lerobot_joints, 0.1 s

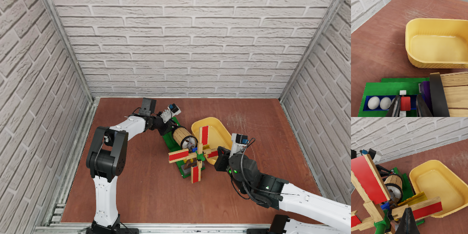R joints 55 57 35 -3 35 39, 266 -103 222, 89 26 -36, 11 -92 -39, 0. L joints -15 118 82 -13 39 35, 466 71 108, 32 -74 -60, -91 -42 3, 20. Camera -131 70 901, 63 0 -77, 0 -100 0
{"right_j1.pos": 54.6, "right_j2.pos": 57.4, "right_j3.pos": 34.7, "right_j4.pos": -2.7, "right_j5.pos": 35.3, "right_j6.pos": 39.4, "right_grip.pos": 0, "left_j1.pos": -14.8, "left_j2.pos": 118.4, "left_j3.pos": 82.1, "left_j4.pos": -13.3, "left_j5.pos": 39.0, "left_j6.pos": 35.0, "left_grip.pos": 22}

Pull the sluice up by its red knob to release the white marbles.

{"right_j1.pos": 54.6, "right_j2.pos": 57.4, "right_j3.pos": 34.7, "right_j4.pos": -2.7, "right_j5.pos": 35.3, "right_j6.pos": 39.4, "right_grip.pos": 0, "left_j1.pos": -14.8, "left_j2.pos": 118.1, "left_j3.pos": 81.5, "left_j4.pos": -11.5, "left_j5.pos": 38.6, "left_j6.pos": 35.2, "left_grip.pos": 21}
